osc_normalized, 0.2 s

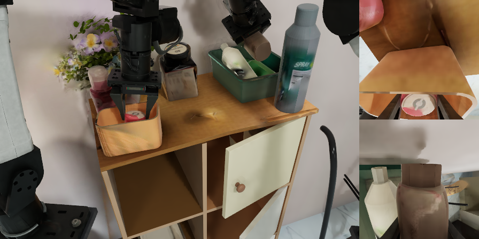R 516 -77 130, 57 -22 -79, 28 -86 44, 47. L 233 175 76, -15 12 -98, 16 -98 -14, 45. Camera -243 2 428, 79 13 -60, 12 -99 -6

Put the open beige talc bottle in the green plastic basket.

[0.001, -0.048, -0.086, -0.036, 0.047, -0.025, 0.97, -0.004, 0.004, -0.027, -0.003, -0.002, 0.000, 1.00]
